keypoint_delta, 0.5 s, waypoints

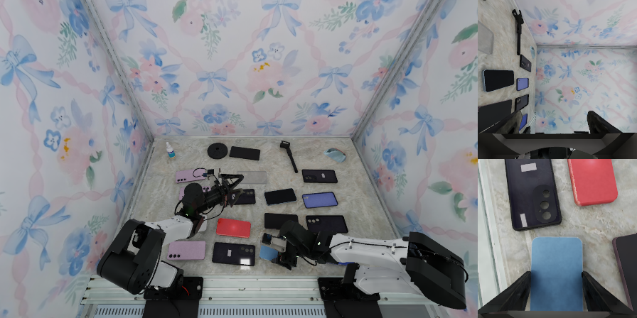R 139 861 236, -49 86 14, 25 -1 97, 69. L 5 674 421, 87 0 49, -1 -100 0, 91. Camera 885, 0 78 63, 100 0 0

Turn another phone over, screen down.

R504506497512500536491502458 L500500500500496500500505500
